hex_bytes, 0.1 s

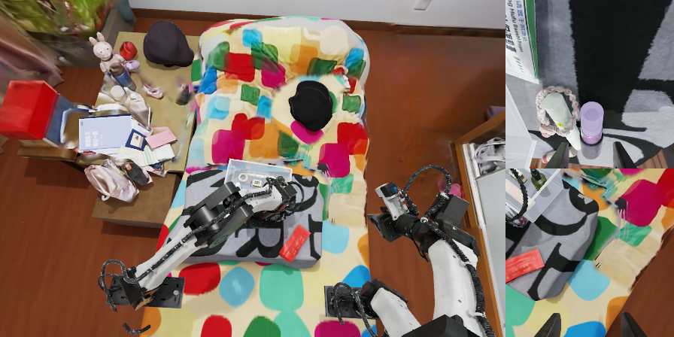R 377 751 194, -27 82 51, 89 1 46, 45. L -2 970 233, -38 92 -1, 3 1 -100, 34. Camera 1016, 1 91 41, 100 -1 0

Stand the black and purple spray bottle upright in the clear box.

8008008008008008008377FC800808800800800A57
